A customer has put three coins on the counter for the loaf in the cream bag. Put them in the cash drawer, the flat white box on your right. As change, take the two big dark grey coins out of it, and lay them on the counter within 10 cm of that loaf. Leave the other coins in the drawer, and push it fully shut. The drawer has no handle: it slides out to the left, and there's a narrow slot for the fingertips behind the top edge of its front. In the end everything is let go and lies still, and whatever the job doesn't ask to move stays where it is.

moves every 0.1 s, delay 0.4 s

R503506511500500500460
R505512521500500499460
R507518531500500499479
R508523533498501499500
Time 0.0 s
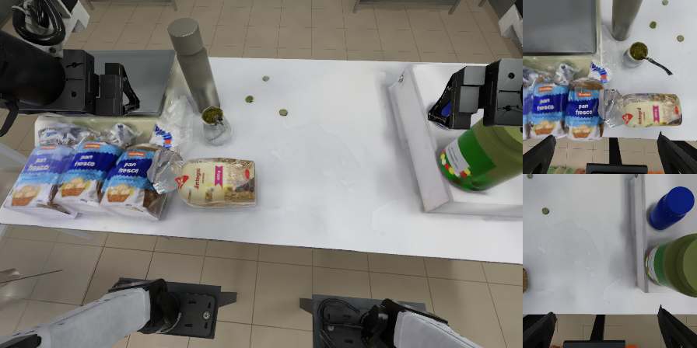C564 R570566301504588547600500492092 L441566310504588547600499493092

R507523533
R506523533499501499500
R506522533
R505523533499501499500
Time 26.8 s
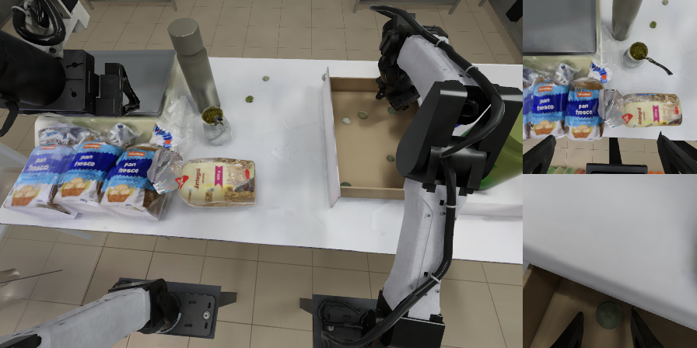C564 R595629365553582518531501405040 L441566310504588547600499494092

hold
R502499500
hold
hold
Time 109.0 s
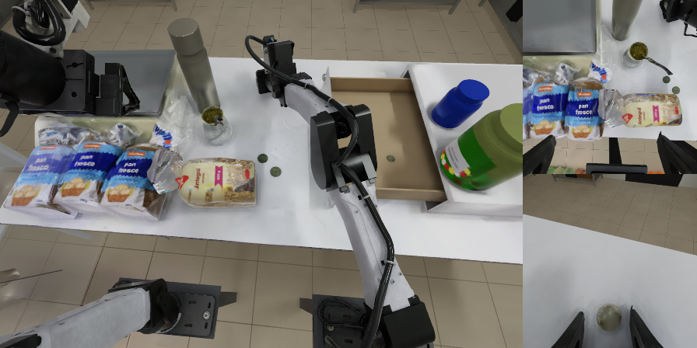C564 R501640406475556579596505528038 L441566310504588547600499494092

R500509499499500500494
R499508499499500500494
R498509499499500500494
R497509498499500500494
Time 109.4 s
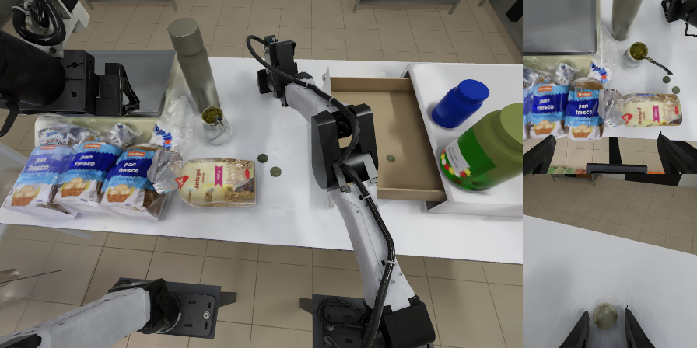C564 R502640406475556579596505527029 L441566310504588547600499494092

R496508498499500500494
R496509498499499500494
R496508498499499500495
R496508498499499500507
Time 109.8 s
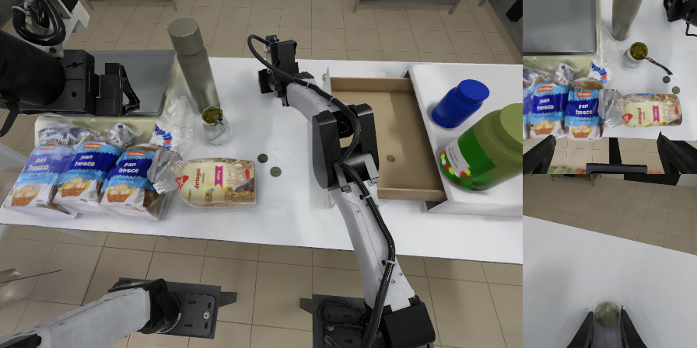C564 R503640406476557579596505526022 L441566310504588547600499494092

R495499500
R495489502500499501500
R495480503
R495472505503499501500
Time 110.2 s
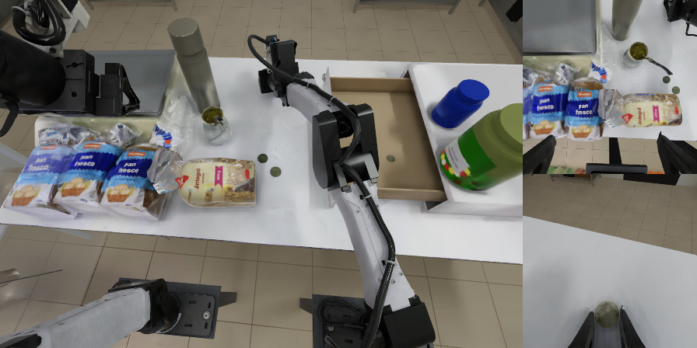C564 R503640406476557579596505526021 L441566310504588547600499494092

R495472507505500501500
R495473509507500501500
R495473509507500501500
R495474509507500500500
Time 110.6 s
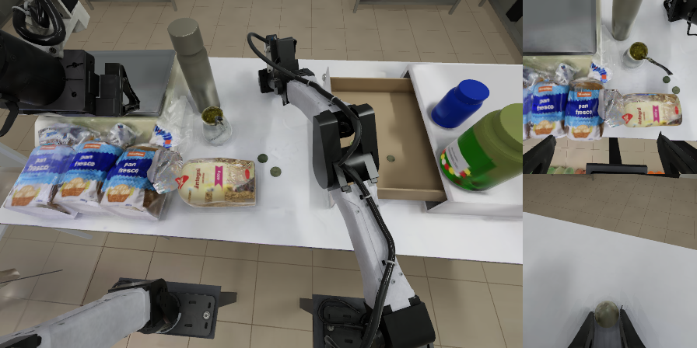C564 R503640405475560576596506526021 L441566310504588547600499494092

R495473509507500500500
R495473510508500501500
R496475510508500501500
R497476509507500501500
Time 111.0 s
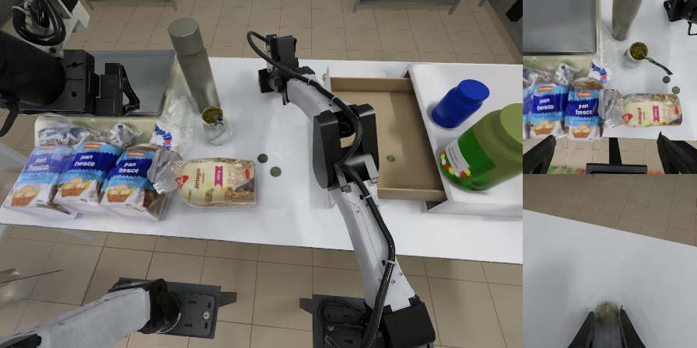C564 R503640404475562575596507526021 L441566310504588547600499494092

R498477509507500500500
R499481507506500500500
R500489504503500500500
R501495501
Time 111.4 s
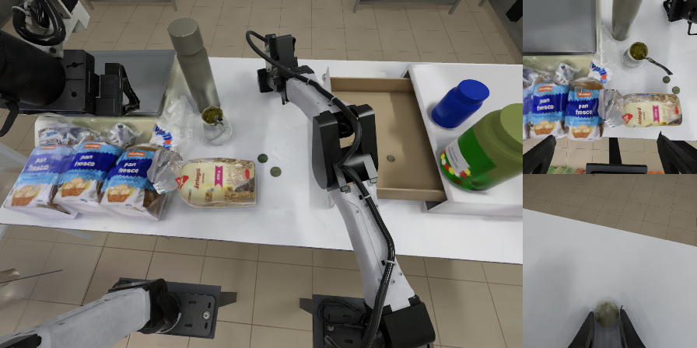C564 R502639404475561575596507527021 L441566310504588547600499494092

R501495501
R501498500
hold
hold
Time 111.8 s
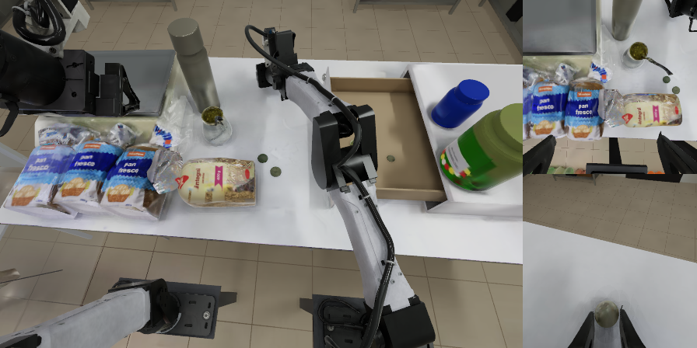C564 R501634406474557578596507527021 L441566310504588547600499494092

hold
hold
hold
R508494496
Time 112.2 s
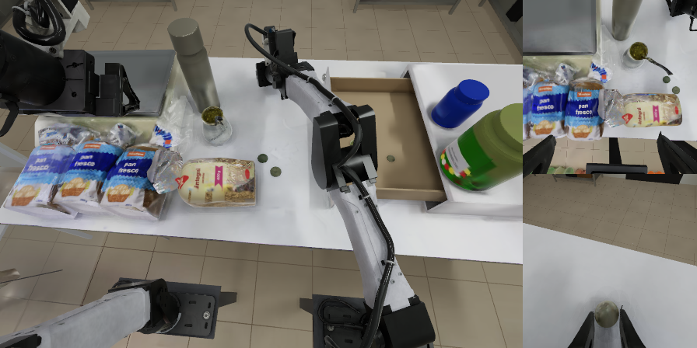C564 R501634406474557578596506527021 L441566310504588547600499494092

R514488492
R524480486499500499500
R530460485501500500500
R537443488503501501500
R542441489504502502500
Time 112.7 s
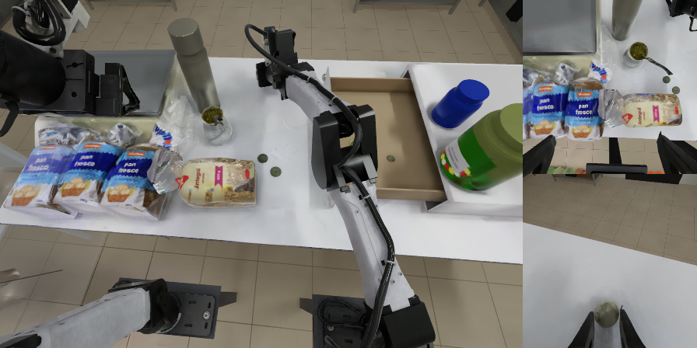C564 R502636406475558577596506527021 L441566310504588547600499494092

R542447487503501502500
R539456483
R536461481501499502500
R536463480
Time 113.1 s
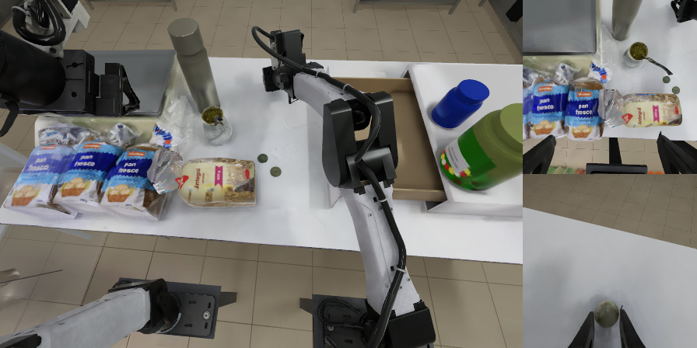C564 R509632400477562575596505526021 L441566310504588547600499494092

R537463479501499501500
R538464478
R539466477500499501500
R540469476
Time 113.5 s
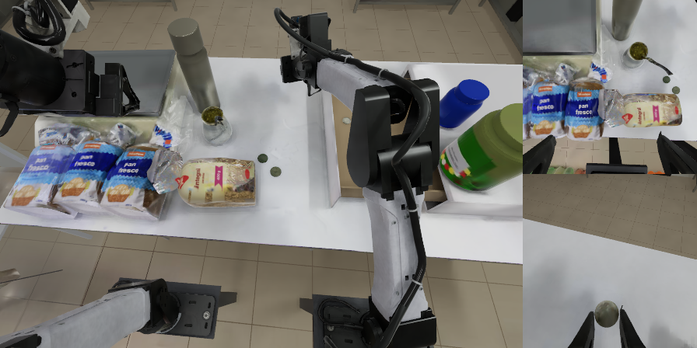C564 R520622395478562575597505524021 L441566310504588547600499494092

R540473475500499502500
R540477474
R540483473500499502500
R539488472500498501500
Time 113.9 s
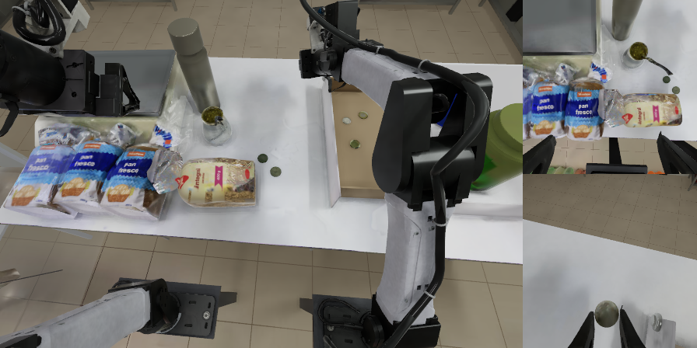C564 R532615390479563575597504523021 L441566310504588547600499494092

R536496473500498501500
R534503473500498501500
R529511475
R526516476501498501500
